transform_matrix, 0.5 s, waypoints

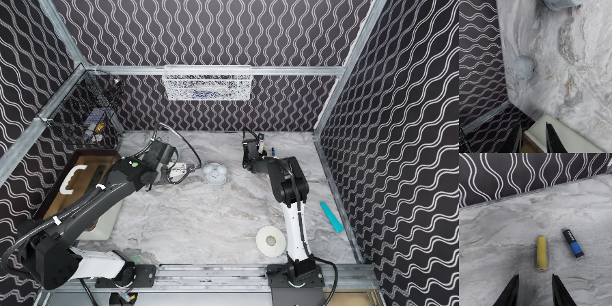R 565 -226 44, 77 -35 -54, -40 -92 2, 37. L 335 180 228, 63 6 -77, -77 -6 -64, 27. Camera -118 -55 883, 63 -1 -78, -1 -100 1
right matrix: 0.503 -0.401 0.766 0.565 -0.198 -0.916 -0.350 -0.226 0.841 0.024 -0.540 0.044; gripper: 0.037
left matrix: 0.083 -0.769 0.634 0.335 -0.997 -0.060 0.057 0.180 -0.006 -0.637 -0.771 0.228; gripper: 0.027

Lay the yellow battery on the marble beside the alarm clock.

right matrix: 0.506 -0.405 0.762 0.587 -0.204 -0.914 -0.350 -0.243 0.838 0.022 -0.545 0.018; gripper: 0.036
left matrix: 0.083 -0.768 0.635 0.335 -0.997 -0.060 0.057 0.180 -0.006 -0.637 -0.771 0.228; gripper: 0.028
